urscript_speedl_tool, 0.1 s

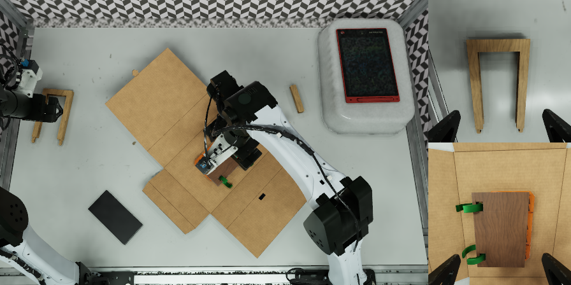R 39 766 172, -16 97 -18, -72 1 70, 91. L -450 786 289, 3 97 23, 100 -1 -10, 89. Camera 851, 1 97 25, 100 -1 0

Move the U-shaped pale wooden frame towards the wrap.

speedl(in_tool([0.000, 0.000, 0.000, 0.00, 0.00, 0.00]), a=5) # right
rq_move(0) # right
speedl(in_tool([0.001, 0.000, 0.016, 0.00, 0.00, 0.00]), a=5) # left
rq_move(6) # left
